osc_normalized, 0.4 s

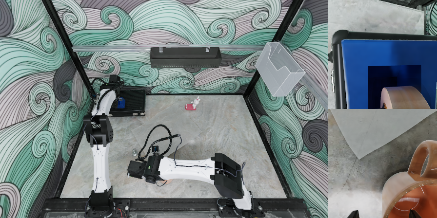R 143 76 84, 38 -4 -92, 4 -100 6, 47. L 572 386 119, 39 42 -82, 90 0 43, 63. Camera -128 36 876, 64 1 -76, 0 -100 -1

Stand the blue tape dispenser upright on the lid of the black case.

[0.005, -0.001, -0.009, 0.000, 0.000, 0.000, 0.03, 0.001, -0.004, -0.007, 0.000, 0.000, 0.000, 0.53]
